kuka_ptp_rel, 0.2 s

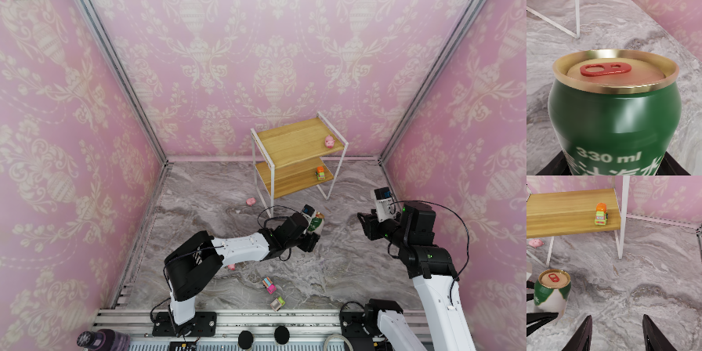R joints -4 46 53 -43 -15 -11, 267 -283 260, 79 20 -58, 25 -97 1, 47. L joints -58 107 66 4 -1 -21, 275 -126 108, 44 -66 -61, -67 -69 27, 65. Camera -101 42 906, 63 1 -77, 0 -100 -1

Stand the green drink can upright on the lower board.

R: GRIP(47.8)
L: PTP_REL {A1 -0.03, A2 -0.06, A3 0.22, A4 -0.40, A5 -0.57, A6 -0.15}
L: GRIP(24.6)
